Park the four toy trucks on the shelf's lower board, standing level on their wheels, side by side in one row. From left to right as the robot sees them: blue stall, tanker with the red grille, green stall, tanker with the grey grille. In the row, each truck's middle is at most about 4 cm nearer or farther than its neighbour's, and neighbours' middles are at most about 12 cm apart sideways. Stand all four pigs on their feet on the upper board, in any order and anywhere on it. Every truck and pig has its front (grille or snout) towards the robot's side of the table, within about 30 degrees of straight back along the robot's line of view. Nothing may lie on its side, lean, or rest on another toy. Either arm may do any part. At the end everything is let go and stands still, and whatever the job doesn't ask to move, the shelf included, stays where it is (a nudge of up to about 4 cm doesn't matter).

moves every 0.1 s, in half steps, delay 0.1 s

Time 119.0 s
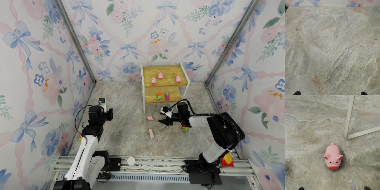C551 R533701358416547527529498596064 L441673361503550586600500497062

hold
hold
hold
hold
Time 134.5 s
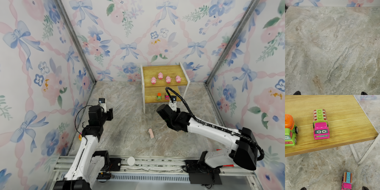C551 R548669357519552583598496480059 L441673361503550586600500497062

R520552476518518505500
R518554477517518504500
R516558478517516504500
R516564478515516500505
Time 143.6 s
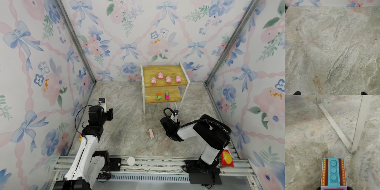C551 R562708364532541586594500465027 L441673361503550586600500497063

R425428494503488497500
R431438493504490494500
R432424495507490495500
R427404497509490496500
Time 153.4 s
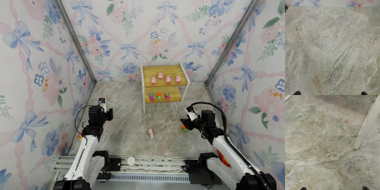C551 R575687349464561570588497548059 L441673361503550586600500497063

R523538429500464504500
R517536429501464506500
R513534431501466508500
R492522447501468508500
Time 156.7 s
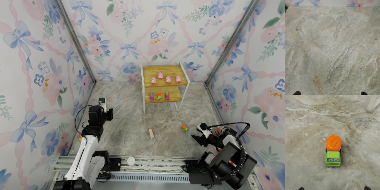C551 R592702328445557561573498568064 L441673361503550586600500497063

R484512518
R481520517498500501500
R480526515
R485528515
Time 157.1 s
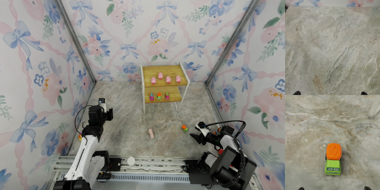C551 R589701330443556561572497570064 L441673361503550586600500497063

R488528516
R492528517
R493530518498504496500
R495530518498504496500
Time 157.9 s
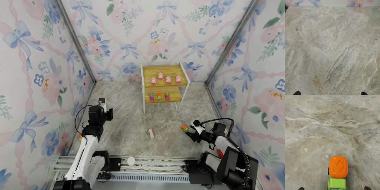C551 R583706335441554559571500571064 L441673361503550586600500497063

R501534517501506493500
R501532517503504492500
R504526514503504492500
R503524512503504492500
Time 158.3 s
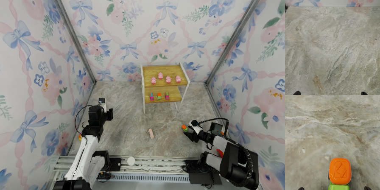C551 R581710336440555559571502570064 L441673361503550586600500497063

R503524512504504489500
R501526506502504490500
R501528508501504493500
R501528508503504492500
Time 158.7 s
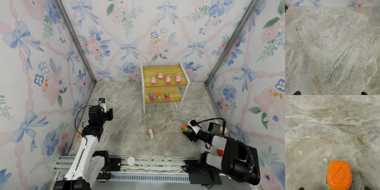C551 R581711338441555559571501570064 L441673361503550586600500497063

R503524507503504492500
R504516505505504491495
R507510506505504491495
R505512502503504492491
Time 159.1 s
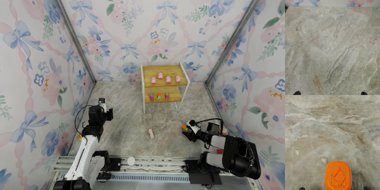C551 R580713339441555559572501570061 L441673361503550586600500497063

R504512498501502493491
R505514498501502493491
R504512498499502494491
R504508498500502496491
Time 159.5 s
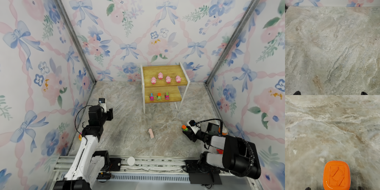C551 R581714339442555560572500569048 L441673361503550586600500497063

R503502501503500497491
R503500501501500497491
R501498502502500499491
R500498500500500500491
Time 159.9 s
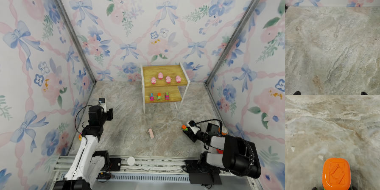C551 R581715339444556561573499569035 L441673361503550586600500497063

R500498500500500500491
R500498500500500500491
R500498500500500500491
R500498500500500500495
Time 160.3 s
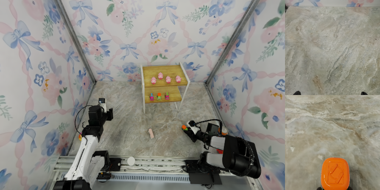C551 R581715339444556561573498569027 L441673361503550586600500497063

R500500500500500500495
R499500498500500500495
R499500498500500500506
hold
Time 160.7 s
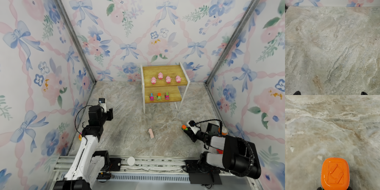C551 R581714339444556561573498569027 L441673361503550586600500497063

hold
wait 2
R499486498
R499468498
R500446500
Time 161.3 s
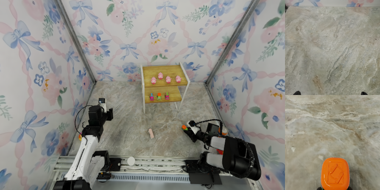C551 R581714338444556561573498569027 L441673361503550586600500497063

R502432504498502501500
R493420523497512503500
R479418537494522507500
R470430550491530510500
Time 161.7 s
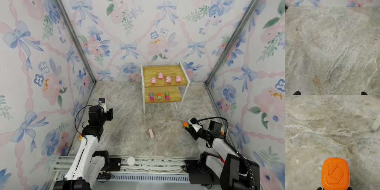C551 R581704340445555564573494568027 L441673361503550586600500497063

R474438566493540510500
R483434575497546508500
R488420586506552508500
R491396589515554509500
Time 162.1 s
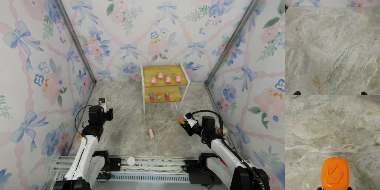C551 R572697344450558565579500561027 L441673361503550586600500497063

R490382587519554509500
R492374580522554510500
R493374578525554511500
R495384572522556510500
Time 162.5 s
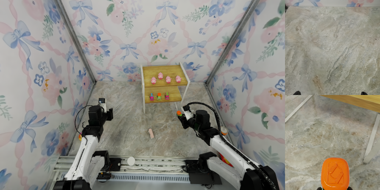C551 R566684353462554575589499545027 L441673361503550586600500497063

R497392569522556510500
R500398565522554510500
R504400564522550510500
R506408559522546510500
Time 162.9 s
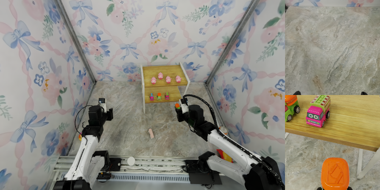C551 R562673361477549584596498528027 L441673361503550586600500497063

R504414553521542508500
R504424544521536508500
R505430537519530509500
R508440529517524508500
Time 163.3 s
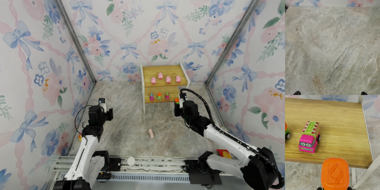C551 R561667366490546588599497513027 L441673361503550586600500497063

R508446523517518508500
R504452520514512507500
R504454518514510507500
R501456517514508507500
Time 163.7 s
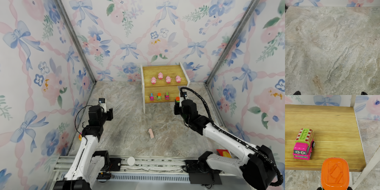C551 R562665367495545589600497507027 L441673361503550586600500497063

R499454518514508507500
R497460514512506508500
R497470512510504507500
R499482507507502506500
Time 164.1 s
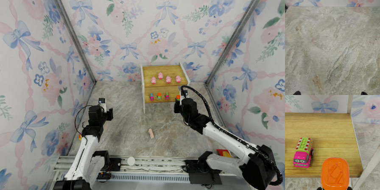C551 R562662369497541591600498504027 L441673361503550586600500497063

R497492503
R498496501
hold
hold
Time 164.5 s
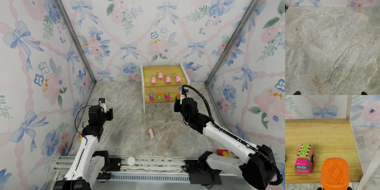C551 R562660370497539592600500503027 L441673361503550586600500497063

hold
hold
R499516513
R498528529
R500544544
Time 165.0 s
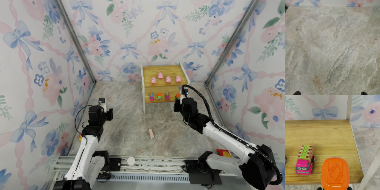C551 R561660370497538592600501503027 L441673361503550586600500497063

R502550549
R505538537
R502534530
R500530526
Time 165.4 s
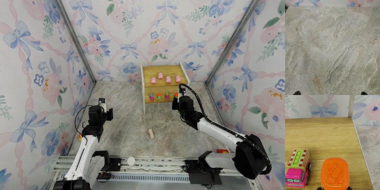C551 R561666378497539592600502502027 L441673361503550586600500497063

R502536525
R505532515498496495500
R505528511498496495500
R504524509
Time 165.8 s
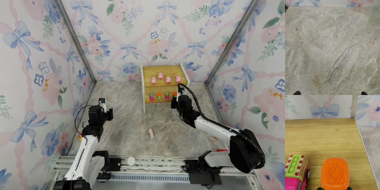C551 R560668381497538592600502503027 L441673361503550586600500497063

R505530511
R505532511496498495500
R507530512
R507528512
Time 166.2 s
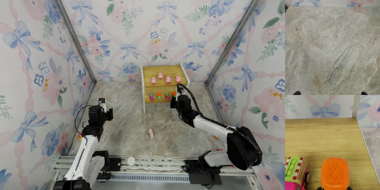C551 R560670383496538592600502503027 L441673361503550586600500497063

R508522509
R506518504
R505514502
R506514499
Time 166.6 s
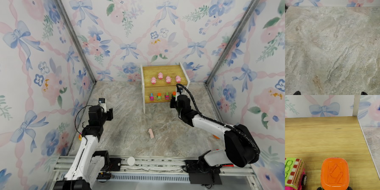C551 R560672385497538592600502503027 L441673361503550586600500497063

R506514499
R506516499
R505516498
R505514498
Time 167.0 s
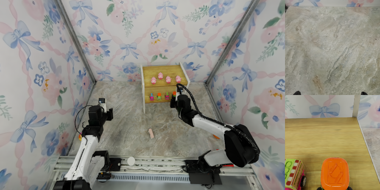C551 R560672385496538592600501503027 L441673361503550586600500497063

R503512497
R503510497
R501506497
R501504497
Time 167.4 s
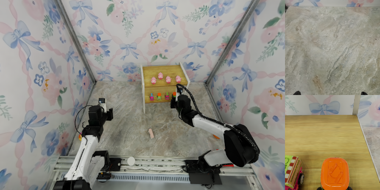C551 R561673385496539592600500504027 L441673361503550586600500497063

hold
hold
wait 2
R500500500500500500522
R500500500500500500522
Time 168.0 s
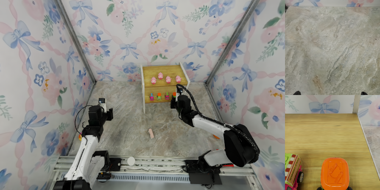C551 R561673385496539592600500504030 L441673361503550586600500497063

R500500500500500500514
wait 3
R501494488
R500486476
R501476452
